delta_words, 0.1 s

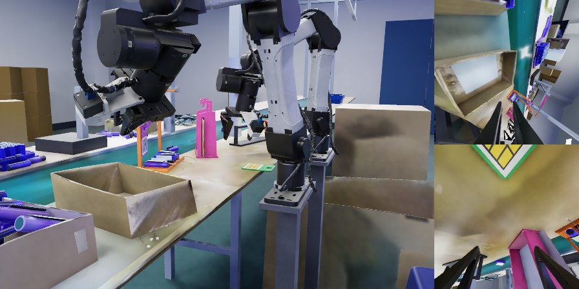R 68 182 1168, -19 96 21, -91 -9 -41, 83. L -160 79 626, -54 70 47, -59 -71 38, 19. Camera 258, 0 18 98, 100 0 0

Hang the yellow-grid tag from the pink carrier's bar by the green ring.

R right 1 up 2 away 43 tipnear 4 cw 20 close 5 L right 0 open 1
